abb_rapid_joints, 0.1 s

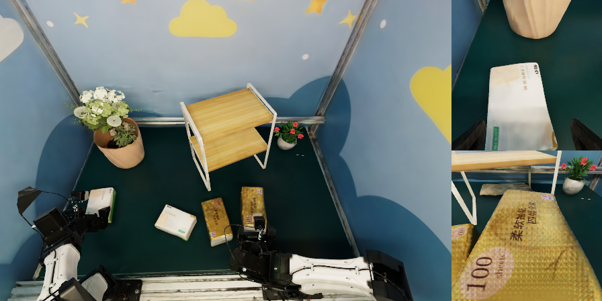R joints 78 48 14 -22 67 54, 186 -184 110, 95 0 -32, 1 -100 2, 76. L joints 41 54 19 -7 32 25, 255 405 87, 82 0 -57, 0 -100 1, 92. Camera -96 -52 893, 62 -4 -79, -3 -100 3
T_ROB_R: MoveAbsJ [78.3,48.3,13.7,-22.1,67.1,54.3], vmax, fine, tool0;
T_ROB_R: g_MoveTo 75.6;
T_ROB_L: MoveAbsJ [41.3,53.6,19.1,-6.5,31.9,24.7], vmax, fine, tool0;
T_ROB_L: g_MoveTo 91.8;

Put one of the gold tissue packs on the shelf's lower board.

T_ROB_R: MoveAbsJ [64.4,35.0,13.1,-8.5,49.7,22.1], vmax, fine, tool0;
T_ROB_R: g_MoveTo 55.3;
